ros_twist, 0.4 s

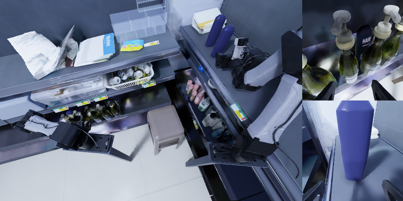R 498 -335 608, 97 17 -16, 17 -99 -1, 91. L 213 565 187, 91 -10 -41, -9 -100 3, 58. Camera -84 -1 1078, 49 8 -87, 8 -100 -5

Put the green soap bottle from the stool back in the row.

right_twist: {linear: {x: 0.000, y: 0.000, z: 0.000}, angular: {x: 0.00, y: 0.00, z: 0.00}}
right_gripper: {position: 0.092}
left_twist: {linear: {x: -0.029, y: -0.005, z: 0.000}, angular: {x: 0.00, y: 0.01, z: 0.00}}
left_gripper: {position: 0.058}
